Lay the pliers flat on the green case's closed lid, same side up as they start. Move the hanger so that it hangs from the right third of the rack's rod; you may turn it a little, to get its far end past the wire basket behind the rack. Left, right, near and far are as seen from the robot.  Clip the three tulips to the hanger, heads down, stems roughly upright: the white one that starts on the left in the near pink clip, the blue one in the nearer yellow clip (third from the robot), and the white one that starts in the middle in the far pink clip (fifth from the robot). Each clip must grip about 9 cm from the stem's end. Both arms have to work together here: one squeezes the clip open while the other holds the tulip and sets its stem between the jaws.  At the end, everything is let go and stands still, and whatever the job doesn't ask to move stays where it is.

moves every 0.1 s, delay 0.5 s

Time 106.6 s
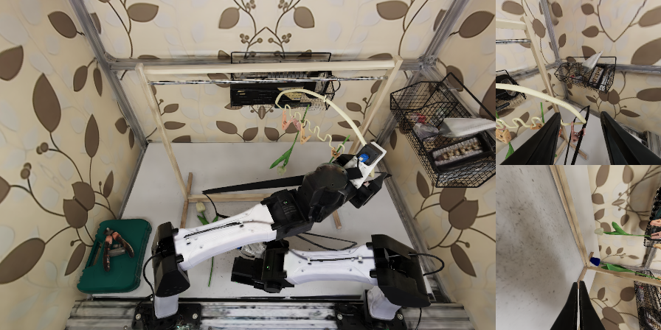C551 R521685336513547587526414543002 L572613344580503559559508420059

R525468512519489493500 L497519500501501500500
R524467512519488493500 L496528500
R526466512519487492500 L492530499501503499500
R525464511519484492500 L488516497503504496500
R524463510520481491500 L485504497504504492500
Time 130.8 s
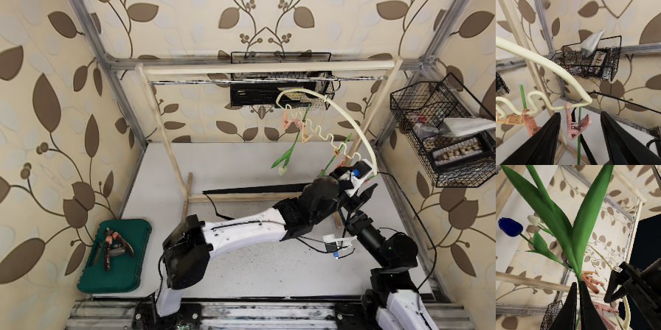C551 R564659347446485583469412464004 L578635353583502555555510417054

L499507503500499501492
L500507500
L501507500
L501507500
L500506500499500503486
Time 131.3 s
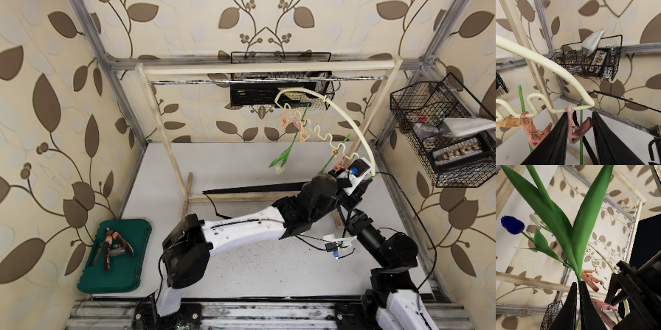C551 R564659347446485583469412464004 L578635354584502555555509417032

L500507499498500504486
L500507498496501508491
L500506495493502511500
L499506494491502514500
L498506493489503516500
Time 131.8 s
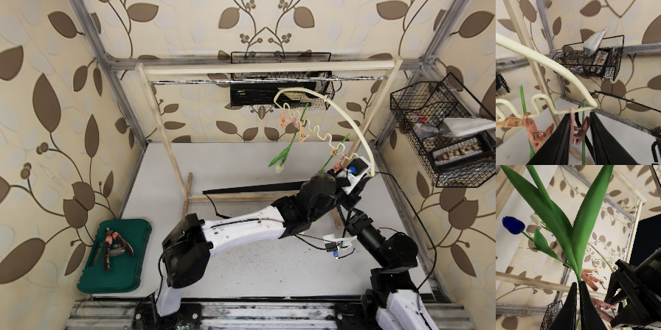C551 R564659347446485583469412464004 L577635355583502556555509417025

L498506492489503516500
L497505492488503516500
L497506493488503516500
L496506493488502516500
L495507494489502515500
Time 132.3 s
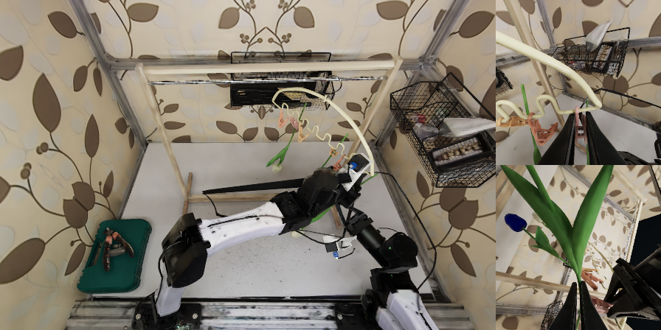C551 R564659347446485583469412464004 L576635356582511556556510417016

L494508494490502514500
L494508495491501511500
L495508495493501509500
L496508495495501506500
L497508496496501504500
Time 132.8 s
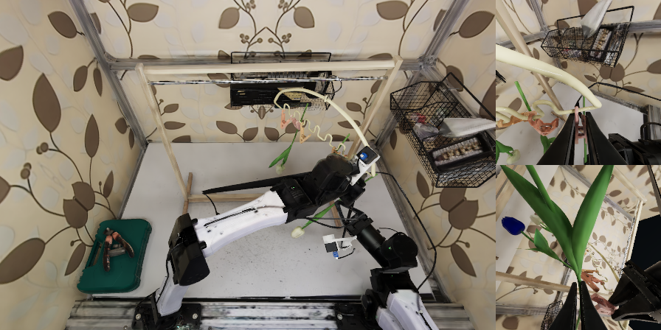C551 R564659347446485583469412464004 L576635354580531552552509415016

L498507497496501503500
L499506497496501503500
L500505496497501502500
L501505497
L501505497
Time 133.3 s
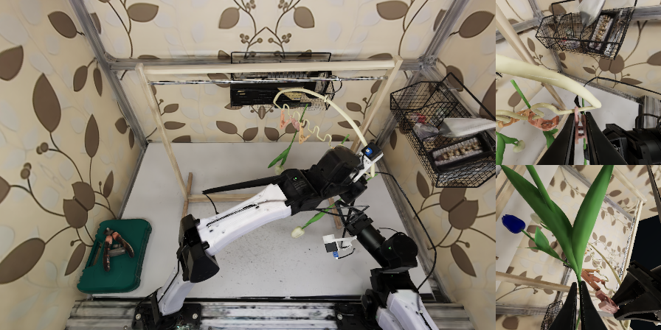C551 R564659347446485583469412464004 L575635354577541550550509414016

L501505497
L501505497
L501505498
L501505498
L501505498
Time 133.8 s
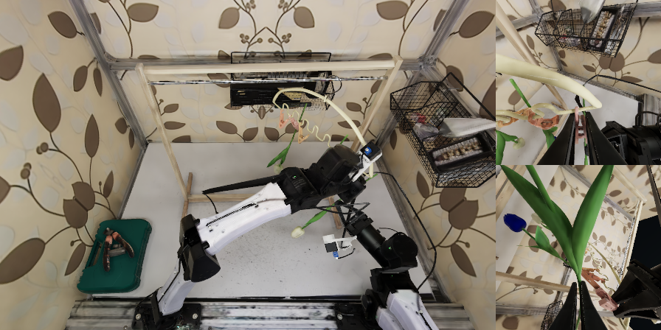C551 R564659347446485583469412464004 L574635354576543549550509414016

L501505498
L501505498
L501504498
L501504497
L501504497
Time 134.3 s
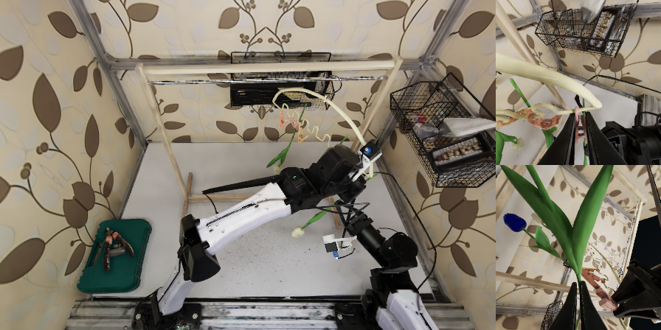C551 R564659347446485583469412464004 L574635354576543549551508414016

L501504497
L500504497
L500503497
L500502497
L500502497
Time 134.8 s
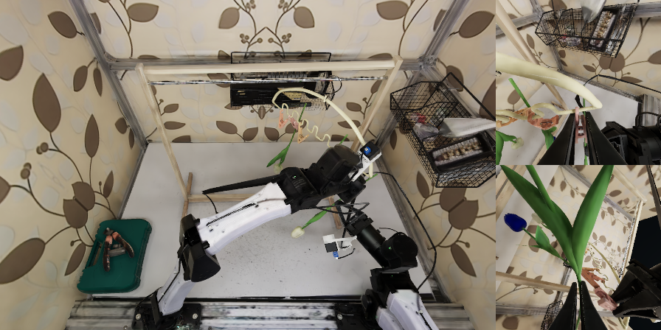C551 R564659347446485583469412464004 L574636354576543549551508414016

L500502497
L500502497
L500502497
L500502497
L500502497
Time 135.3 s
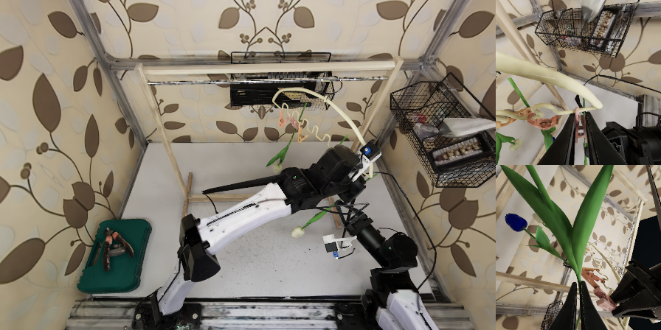C551 R564659347446485583469412464004 L574636354576543549551508414016

L500502497
L500502497
L500502497
L500502497
L500502497
L500502497
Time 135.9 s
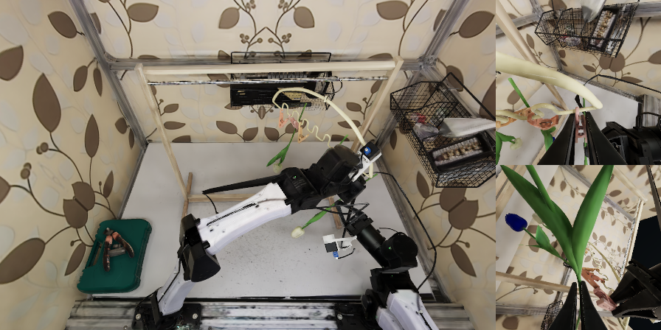C551 R564659347446485583469412464004 L574636354576543549551508414016

L500502497
R499499500 L500502497
R497499500 L500502497
R492498499 L500502497
R488497499 L500502497
R486494498 L500502497
R489491498 L500502497
R494486498503503500500 L500502497
R496481498503503500500 L500502497
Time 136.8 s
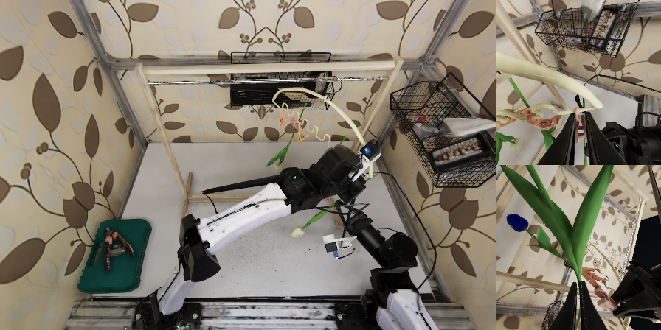C551 R564660347446486583469412465004 L574636354576543549551508414015

R497478499504503500500 L500502497
R497475498504502499500 L500502497
R497479498504502499500 L500502497
R498480499504502499500 L500502497
R497484500503501500500 L500502497
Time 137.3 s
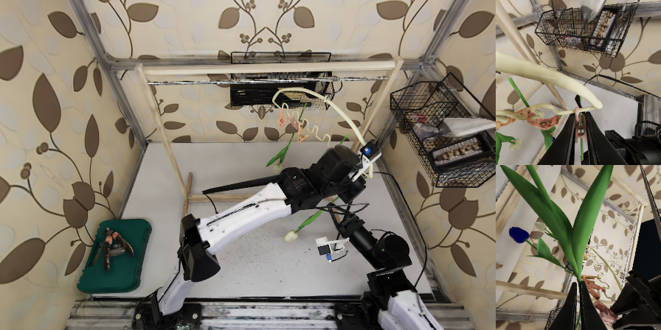C551 R558661346445488582470410467004 L574636354576543549551508414015

R498485501504501500500 L500502497
R498485500504501500500 L500502497
R498485500504500500500 L500502497
R498484499505500500500 L500502497
R499483499505500500500 L500502497
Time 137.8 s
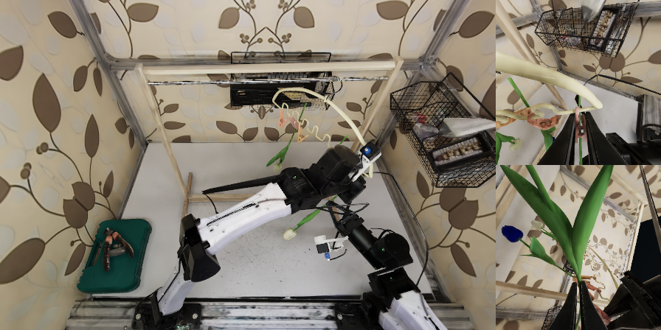C551 R557657345446488583469411467004 L574636354576543549551508414015

R499484499505500500500 L500502497
R499486499505500500500 L500502497
R499491499503500500500 L500502497
R499495499 L500502497
R500496499 L500501497
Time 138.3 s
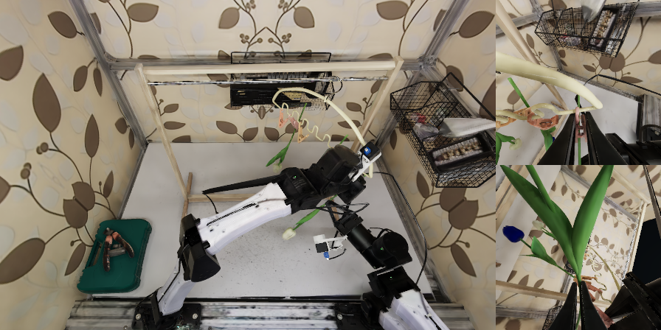C551 R556657346447489584469410468004 L574636354576543549551508414015

R500497499 L500501497
R500497499 L500502497
R500498499 L500501497
L500501498
L500502497
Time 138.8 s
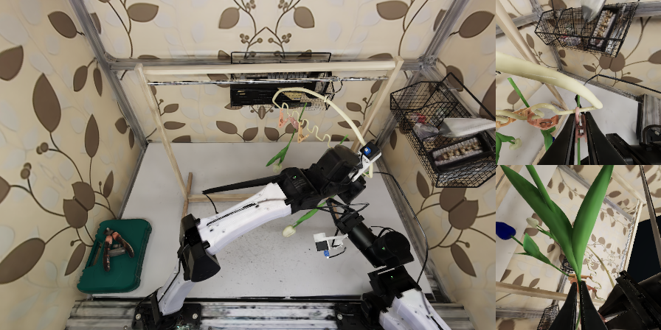C551 R556654346447486584469411466004 L574636354576543549551508414015

L500501497
L500501497
R500499500 L500501497
R500499500 L500501497
R499499500 L500501497
L500501497
L500501497
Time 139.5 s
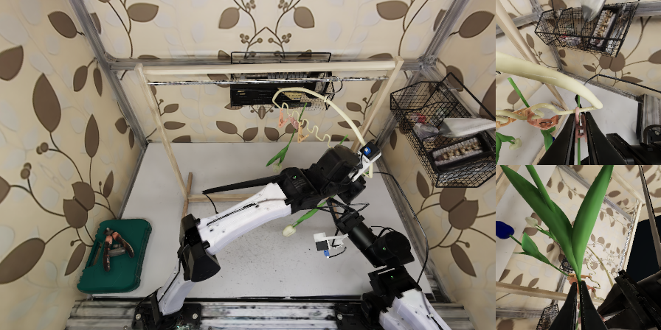C551 R556654346447486583469412465004 L574636354576543549551508414015

L500501497
L501501497
L501501496499501501505
L502501495499501501505
L503501494500501500507
L503500494
L504500495500501500506
L502500496
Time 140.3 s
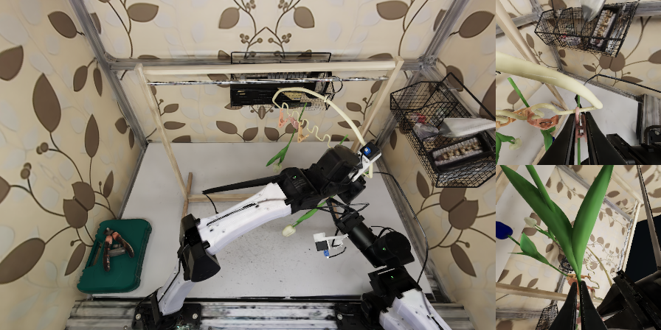C551 R556653346447485583469412464004 L574636354576544549551508414017

L502499497500500500506
L502497498501500499505
L502495499
L503494500
L503493500
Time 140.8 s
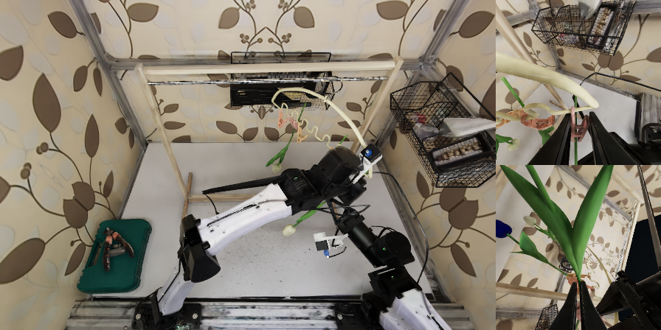C551 R556653346447485583469412464004 L574637353576545548550508414028

L502493501
L502493501502499498514
L502494501502499498514
L501493503502499498508
L499493506502498498500
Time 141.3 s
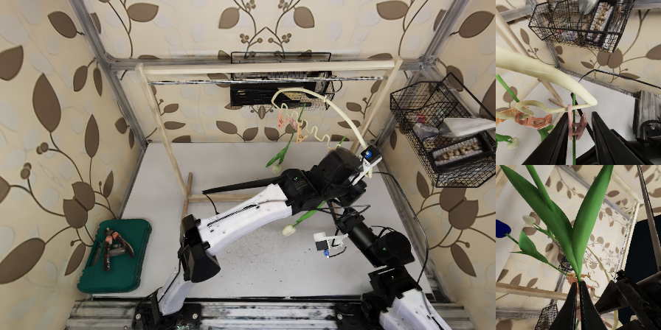C551 R556653346447485583469412464004 L574638352575546547549507413033

L500493506502498498500
L499493506502498498500
L499493506502498498500
L499492505502499498500
L499491505502499498500
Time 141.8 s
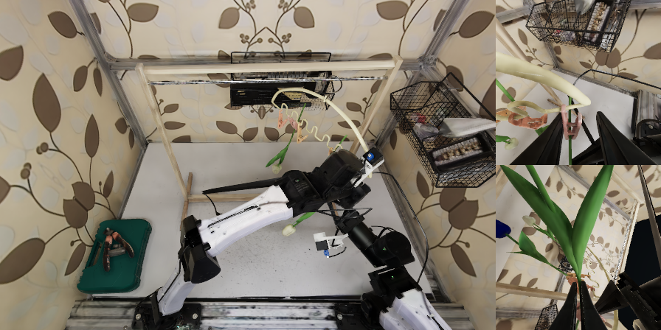C551 R556653346447485583469412464004 L575638350576547546548508413047

L499491504501499498500
L498491504
L497492503
L497495503
L497497503
L497497502
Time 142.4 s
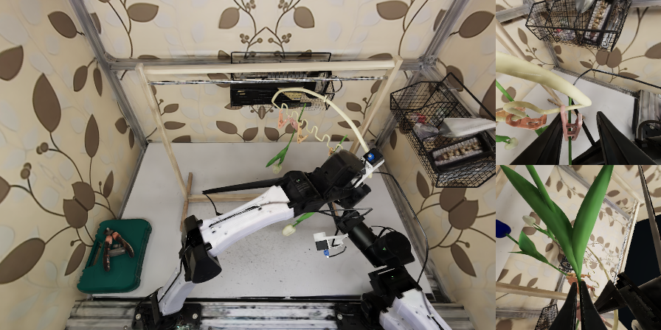C551 R556653346447485583469412464004 L575639351575547546549508413048

L498497501
L498498501
L498498500
hold
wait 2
L497498499
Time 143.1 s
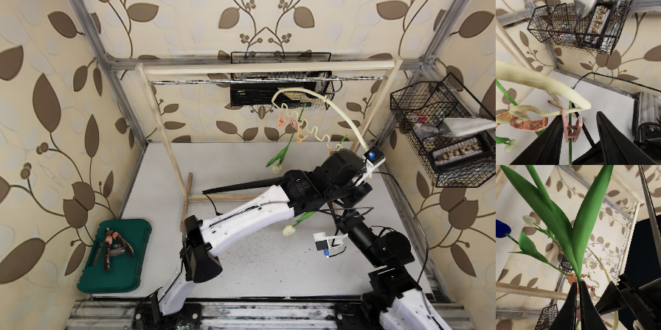C551 R556653346447485583469412464004 L576637351576545547549508413048

L495497498
L490494495
L485492492
L478486487
L473477483
R501501500 L466473478502500497500
R502501501 L462473476502499497500
R506502505501500499509 L461477473502499497500
R510503508501500499509 L463478473502499497500
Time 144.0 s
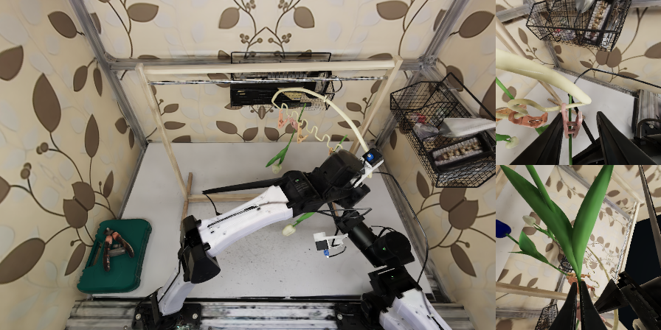C551 R556653346447485583469412464004 L574639350575547546549508413048

R509501507502501499506 L474485481501499497500
R512497507506500499500 L479489486
R515494509509500499500 L481493487
R521495514509500498505 L486498489
R521494514510500498505 L490495491
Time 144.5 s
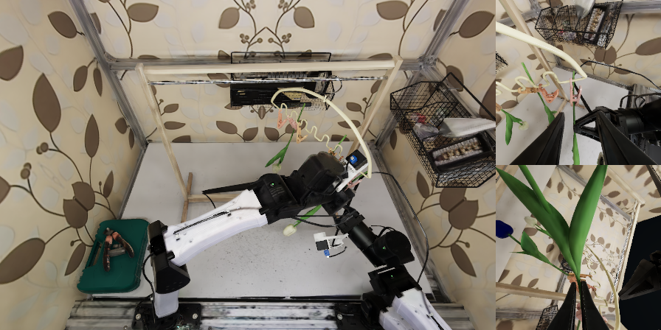C551 R557654347447487584468411466009 L560632342575547546548508413048

R518491511512498497500 L493495495
R517487509513498496500 L495499497
R518486508514499495506 L497500497
R520484507514500495506 L497499497
R519481507515501494509 L497498497
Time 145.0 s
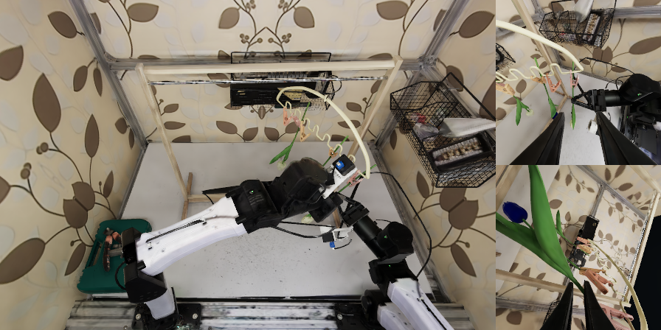C551 R565658354451490587465411470015 L552628337576545546548508413048

R518475507516501493506 L497498497
R515473506516501493508 L497498497
R514474505515501493505 L498497499
R510479501512501494500 L499497500
R507482497510500495500
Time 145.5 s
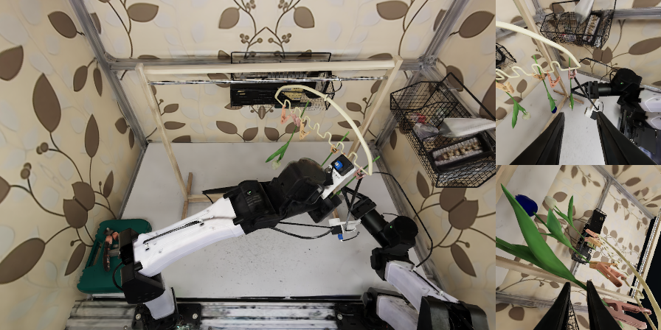C551 R574662361452489587463412469023 L552628336576545547549508413048

R507487490509500496506
R509491485507500497506
R511492477506500497500
R510494470504500498500
R507487463504499498500
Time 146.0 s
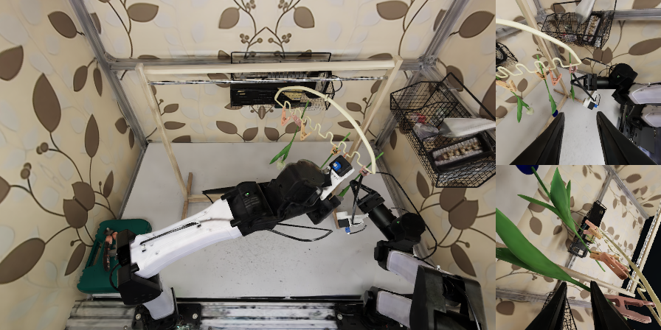C551 R580659364453483587459417462032 L551627336576545547549508413048

R504485463504498498500
R501489470501497499500
R500496477498497500500
R500499481497497501500
R501500482497498501500
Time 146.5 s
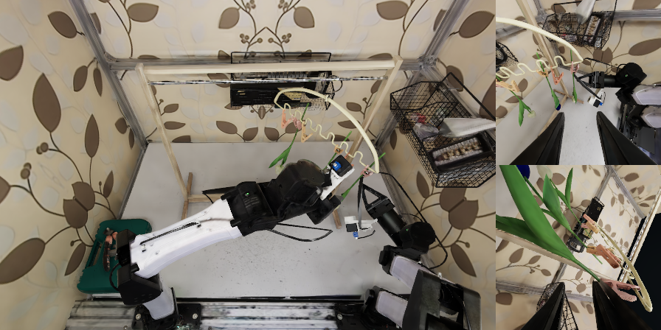C551 R585656358455480587457420459037 L551627336576545547549508413048

R501500485498499501500
R500499487
R499499489
R499498489
R500498489
